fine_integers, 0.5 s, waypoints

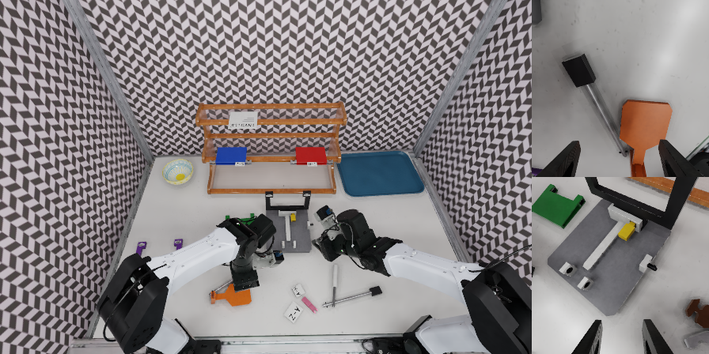R 295 -91 74, 51 47 -72, 57 -81 -13, 38. L 190 146 68, 2 6 -100, -97 -25 -4, 73. Camera -104 64 875, 64 1 -77, -1 -100 -2
29475,-9055,7369,-25386,-7343,-9445,3779,19009,14646,6802,-24409,18789,304,7262

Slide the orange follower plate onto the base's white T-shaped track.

25438,-10684,7393,-23320,-9815,-9091,3812,16349,16211,7195,-22821,18549,3109,7218
